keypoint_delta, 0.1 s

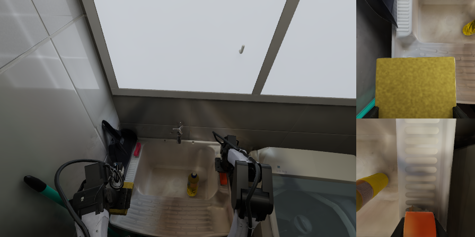R 234 840 459, 4 97 24, 100 -2 -6, 27. L -217 679 260, 2 91 41, 100 0 -6, 71. Camera 1119, 0 71 70, 100 -1 0

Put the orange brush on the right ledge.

R500499507499498507488501507 L500500500495500500506500500
